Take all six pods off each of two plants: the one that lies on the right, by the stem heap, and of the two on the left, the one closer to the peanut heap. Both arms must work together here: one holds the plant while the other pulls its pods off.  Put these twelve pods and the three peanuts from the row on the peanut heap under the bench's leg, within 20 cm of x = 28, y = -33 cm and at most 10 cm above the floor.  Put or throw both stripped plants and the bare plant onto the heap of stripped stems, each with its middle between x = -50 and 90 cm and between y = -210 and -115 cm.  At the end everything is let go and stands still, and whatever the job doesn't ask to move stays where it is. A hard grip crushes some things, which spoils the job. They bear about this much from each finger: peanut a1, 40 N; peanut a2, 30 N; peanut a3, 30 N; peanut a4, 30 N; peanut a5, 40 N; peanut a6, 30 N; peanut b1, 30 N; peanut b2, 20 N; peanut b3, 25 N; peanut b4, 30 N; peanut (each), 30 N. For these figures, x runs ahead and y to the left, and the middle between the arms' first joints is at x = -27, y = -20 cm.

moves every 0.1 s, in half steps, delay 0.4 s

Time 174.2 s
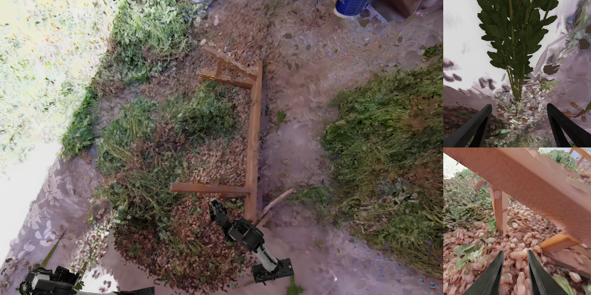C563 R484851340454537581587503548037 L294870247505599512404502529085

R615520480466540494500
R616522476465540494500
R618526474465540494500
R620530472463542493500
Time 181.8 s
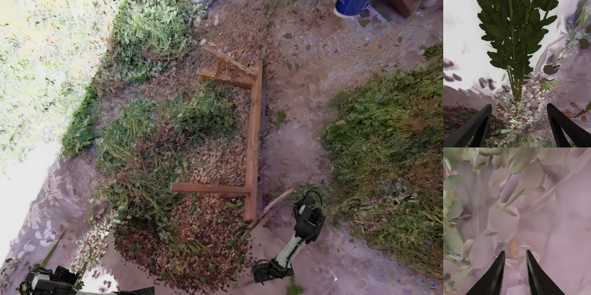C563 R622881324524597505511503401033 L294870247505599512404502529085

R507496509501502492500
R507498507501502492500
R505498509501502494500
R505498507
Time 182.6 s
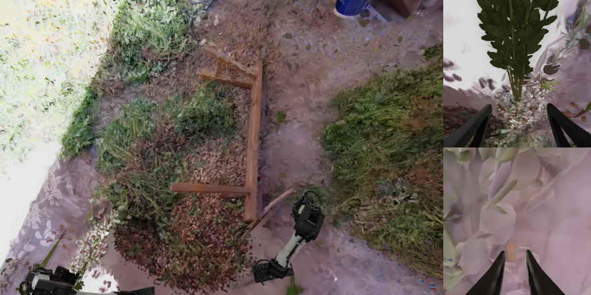C563 R622883323524597503509501400033 L294870247505599512404502529085

hold
R500504500
R500508502
R500512504
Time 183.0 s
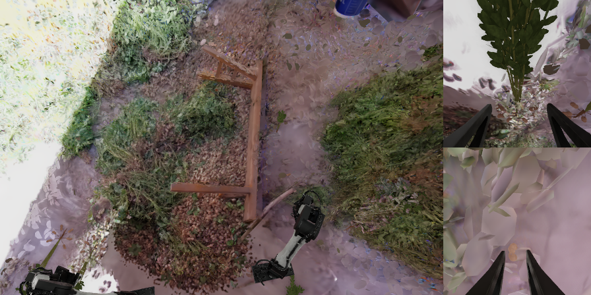C563 R622882324526597503508501400033 L294870247505599512404502529085

R500514504
R500512504
R500512504
R500500500
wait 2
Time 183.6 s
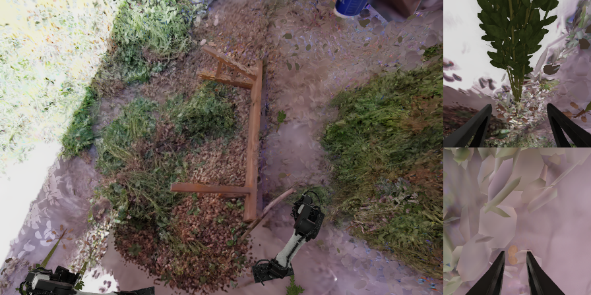C563 R622884324525597502509500400033 L294870247505599512404502529085

hold
R500500500500500500495
R500500500500500500495
R498500498500500500494
R498500498500500500494
R498502498500500502494
R498502496498500502494
R498502496498500502494
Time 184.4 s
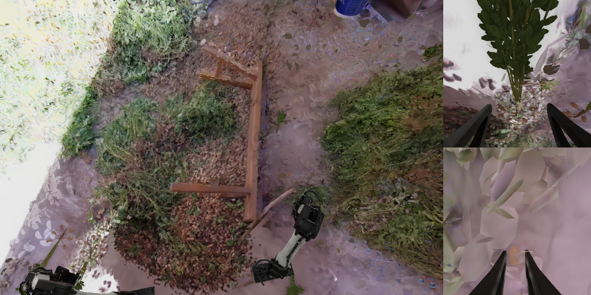C563 R622884324526597503509501400028 L294870247505599512404502529085

R498502496498500502494
R498502498500500502494
R498500500500500500494
R498500498
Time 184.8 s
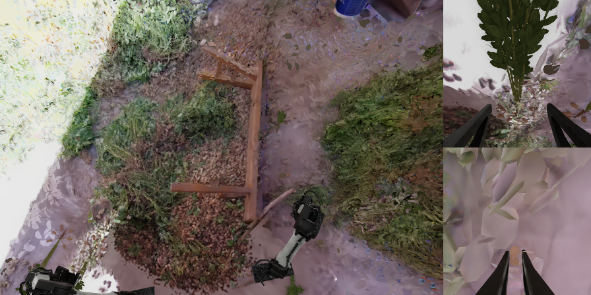C563 R622884324526596503509501400019 L294870247505599512404502529085

hold
hold
hold
R496472500
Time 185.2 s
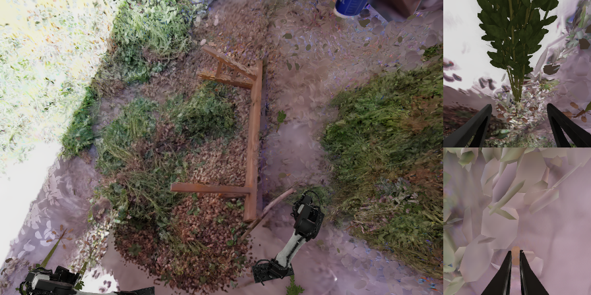C563 R622884324526596503509501400013 L294870247505599512404502529085

R492442499
R471408503
R451376508
R448384510
R452408500
R470452482494504503500
R481474476492504503500
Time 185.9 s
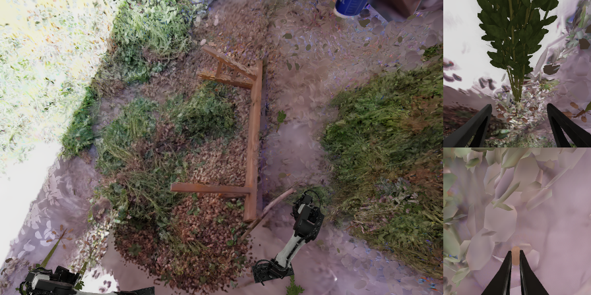C563 R620878325526597503509501400012 L294870247505599512404502529085

R490482479494504501500
R495480487
R497480490
R497480492
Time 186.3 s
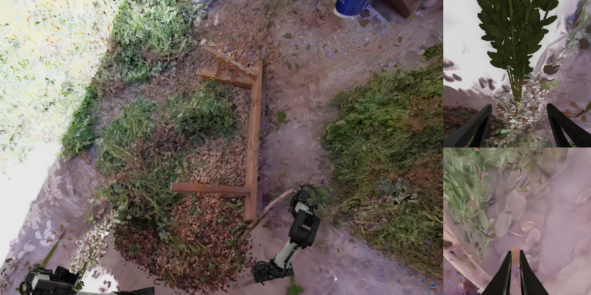C563 R614867328526596505510503401012 L294870247505599512404502529085

R499480494
R500484498
R500492500
hold
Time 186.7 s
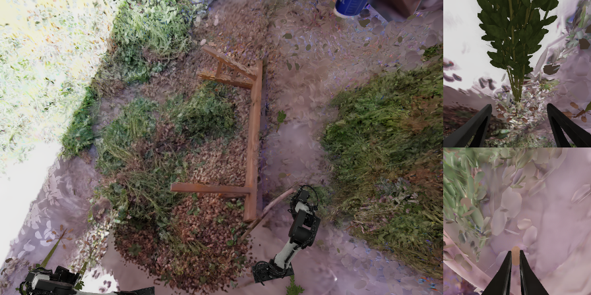C563 R614866326525597503509501400012 L294870247505599512404502529085

hold
hold
hold
R492500501502496498500
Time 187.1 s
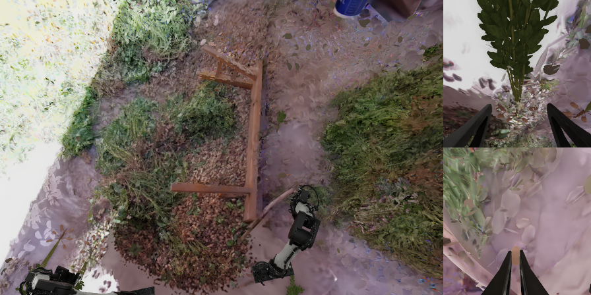C563 R614864326526597503508501400012 L294870247505599512404502529085

R482498502504492498500
R459490509511480495500
R445480522519472490500
R436472532526464487500
R435468538528462485500
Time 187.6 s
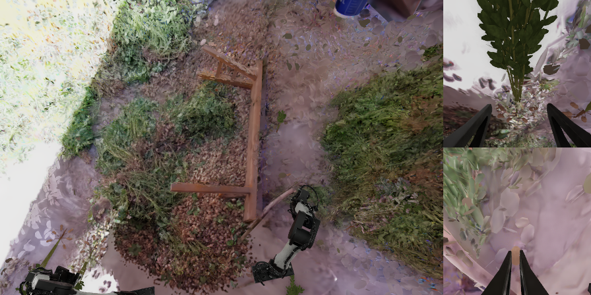C563 R613864325526597502508500400012 L294870247505599512404502529085

R438466543530460486500
R438464543530460486500
R436462543530462486500
R434460542530462486500
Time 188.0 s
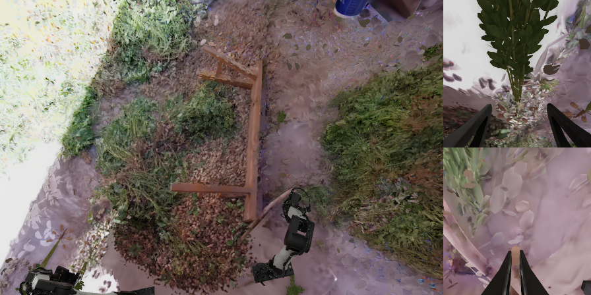C563 R601863322526596509522503402012 L294870247505599512404502529085

R434458542530462487500
R435456540530462487500
R433454540530462487500
R431454540530462487500
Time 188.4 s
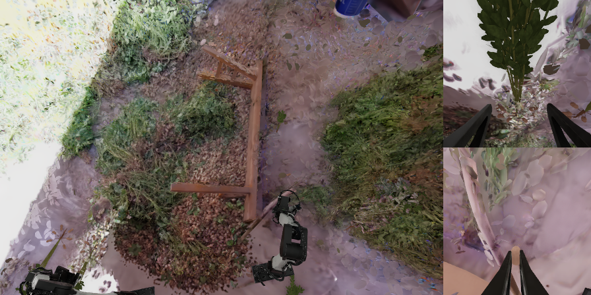C563 R588858324528593524541511410012 L294870247505599512404502529085

R429454540530462487500
R429454540530464487500
R427456539530462487500
R425454539530462487500
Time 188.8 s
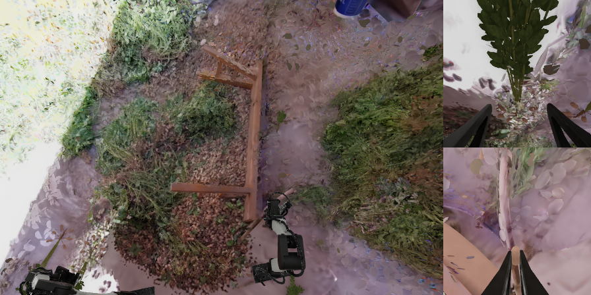C563 R577854326526589537557517420012 L294870247505599512404502529085

R423456539531462490500
R421454539531462490500
R421456539531462490500
R417456540533462490500
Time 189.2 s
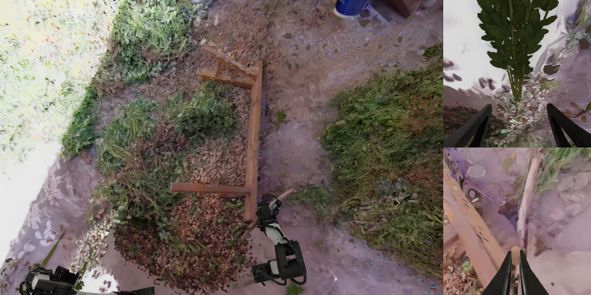C563 R563848327521583552575521437012 L294870247505599512404502529085

R415458540533462490500
R413458540535462490500
R411464540535462492500
R409472539533460492500
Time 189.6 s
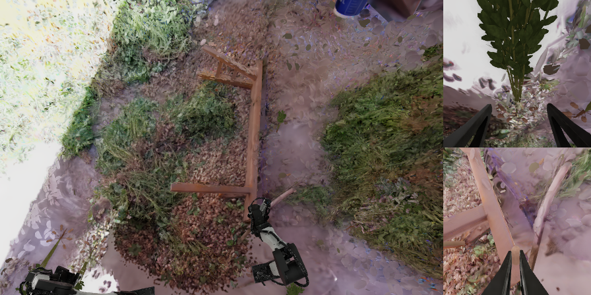C563 R552845328514578561586521453012 L294870247505599512404502529085

R407484537531460490500
R405488535531458490500
R403490535533458492500
R403490537535458494500
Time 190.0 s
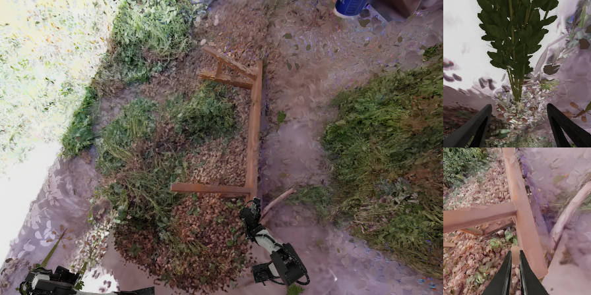C563 R537841331503568573595521477012 L294870247505599512404502529085

R401496536535460494500
R399500536535458496500
R397500536534458498500
R392496539536458502500
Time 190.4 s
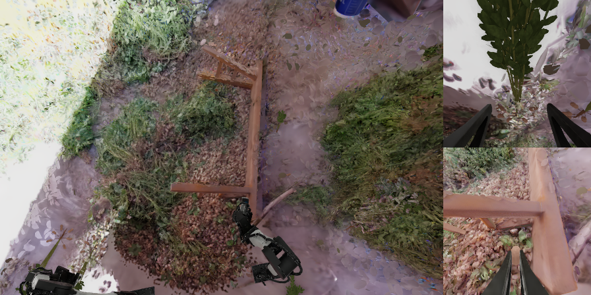C563 R524843332491562578599516499012 L294870247505599512404502529085

R384494540536456504500
R380496540537456507500
R387504539535458508500
R393510535533460508500
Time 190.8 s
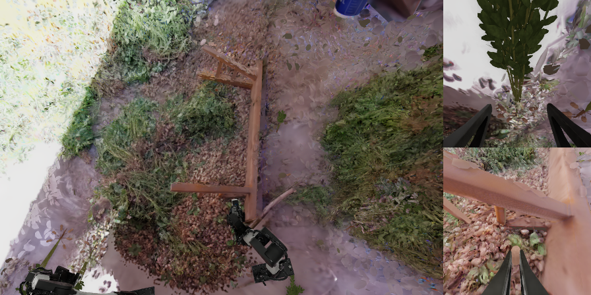C563 R514850332482558580598507517012 L294870247505599512404502529085

R407510537529466510500
R419506537525472511500
R436496532521478513500
R446496530518482514500
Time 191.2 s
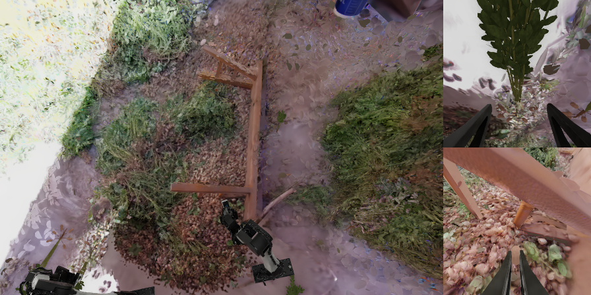C563 R502857335470552580594501534012 L294870247505599512404502529085

R456498529515486512500
R460502527513488512500
R465502526513488512500
R467500522513488512500
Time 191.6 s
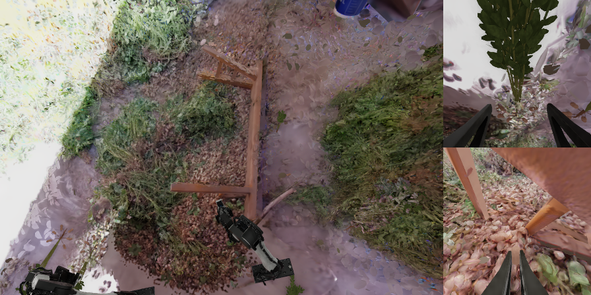C563 R495862338464548580591498542012 L294870247505599512404502529085

R469502522511490511500
R471500523511490511500
R471498525511490511500
R475498521511490509500
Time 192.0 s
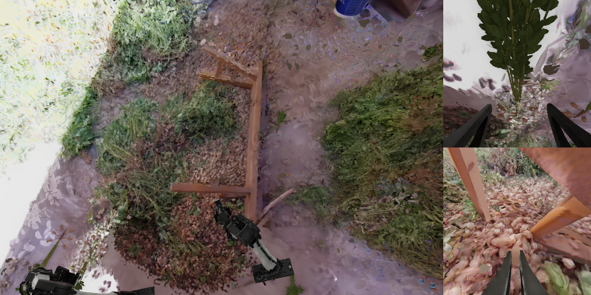C563 R492864340462546580590498544012 L294870247505599512404502529085

R477496519511492509500
R482492518511492509500
R482490518511492509500
R482488518511492509500
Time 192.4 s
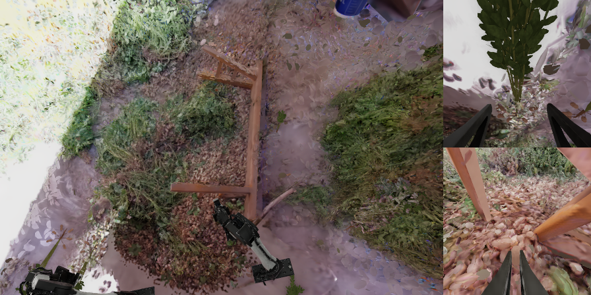C563 R490867342461546580589498545012 L294870247505599512404502529085

R482488518511492511500
R482488518511492511500
R484488514511494509500
R487484508509494509500
R487482506507496507500
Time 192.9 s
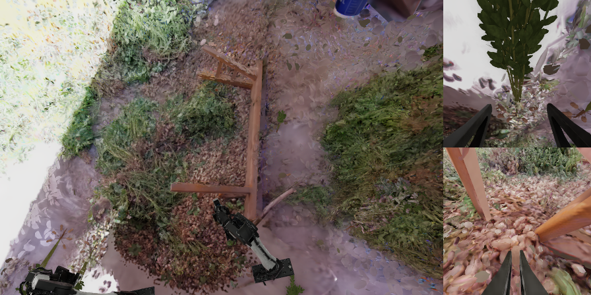C563 R490867342461546579589498545012 L294870247505599512404502529085

R491486505505498505500
R496492503
hold
hold
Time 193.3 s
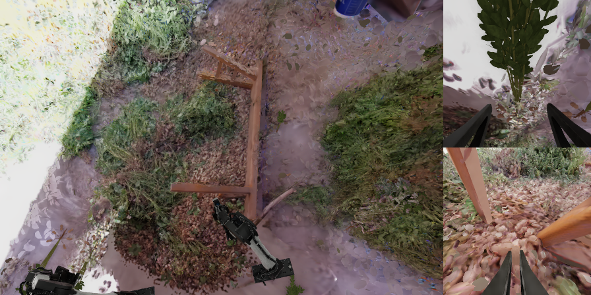C563 R488867343457543580588499548012 L294870247505599512404502529085

R502504498
R502504498
R502504498
R502504498
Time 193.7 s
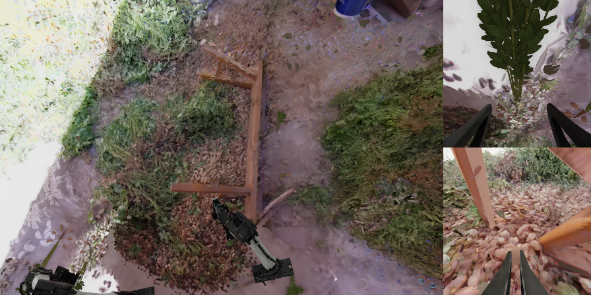C563 R487866344456540580587500549012 L294870247505599512404502529085

R502504498
R502504498
R502504498
R502504498
R502504498
R500504498
R502504498
R502504498
R502502498498500500520 L500506498
R502502498498500500520 L500512498
R502502498498500500512 L502518498
L502518498
R502500498 L502524498
R502498496 L504530498
R502496496 L506534497
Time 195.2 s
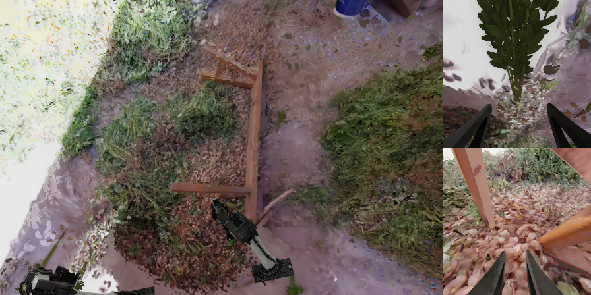C563 R487866344456540580587500549031 L294870247505599512404502529085

R503492494 L508538497
R505490495 L506536497
R503488494 L504536498
R500482496 L504534497
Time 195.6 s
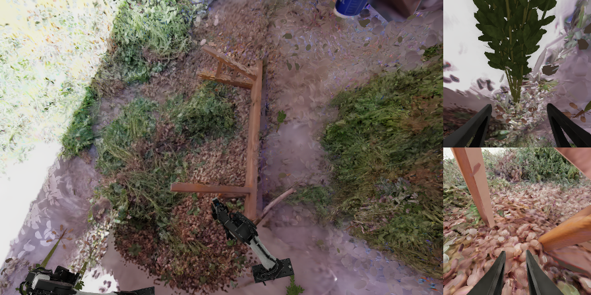C563 R487866344456540580587500549032 L294870247504599513404501529085

R500478496 L504534497
R498476498 L506534497
R498470496 L506534497
R497462496 L507534495
